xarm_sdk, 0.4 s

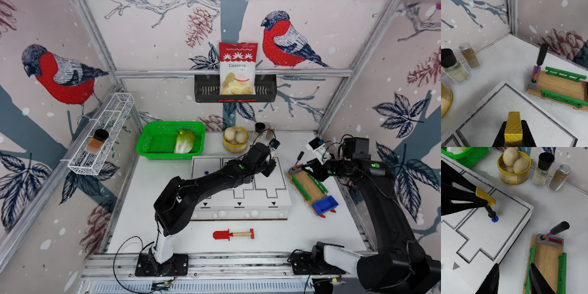R 303 -273 265, 57 41 -71, 58 -82 -1, 33. L 366 -149 220, 57 -67 -48, -76 -65 0, 13. Camera -113 78 878, 65 -1 -76, -1 -100 0
right.set_servo_cartesian([303.0, -273.3, 265.0, -179.3, -45.0, 34.6])
right.set_gripper_position(300)
left.set_servo_cartesian([365.9, -149.4, 219.9, -180.0, -61.0, -49.7])
left.set_gripper_position(116)

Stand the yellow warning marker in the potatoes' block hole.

right.set_servo_cartesian([303.0, -273.3, 265.1, -179.3, -45.0, 34.7])
right.set_gripper_position(302)
left.set_servo_cartesian([366.7, -148.6, 215.5, -180.1, -60.7, -49.3])
left.set_gripper_position(0)
